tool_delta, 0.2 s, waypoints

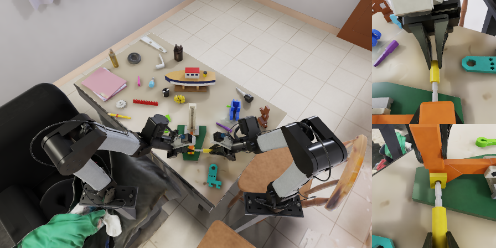R 104 828 382, -85 52 4, 4 -1 100, 15. L 16 789 378, 87 49 5, -4 18 -98, 23. Camera 857, 0 85 53, 100 1 0

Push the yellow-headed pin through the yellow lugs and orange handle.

R501500504500500501485 L500500500500500500477
